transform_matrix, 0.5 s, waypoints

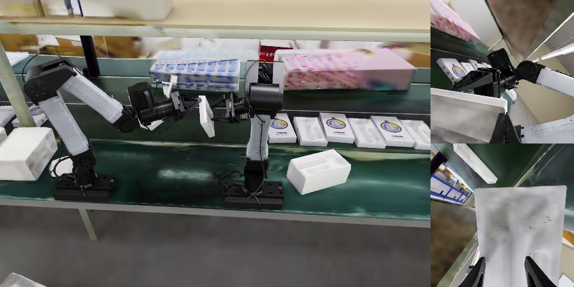R 230 -137 163, 14 92 -37, -79 -12 -60, 47. L 177 -87 238, 41 -91 8, -60 -20 77, 2. Camera -703 -198 710, 80 5 -59, 6 -100 0
right matrix: 0.601 -0.787 0.139 0.230 -0.373 -0.122 0.920 -0.137 -0.707 -0.605 -0.367 0.163; gripper: 0.047
left matrix: 0.687 -0.600 0.409 0.177 0.365 -0.200 -0.909 -0.087 0.628 0.774 0.082 0.238; gripper: 0.002

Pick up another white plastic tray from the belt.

right matrix: 0.610 -0.777 0.152 0.235 -0.373 -0.113 0.921 -0.125 -0.699 -0.619 -0.359 0.165
left matrix: 0.695 -0.599 0.397 0.176 0.359 -0.189 -0.914 -0.088 0.623 0.778 0.084 0.238; gripper: 0.000
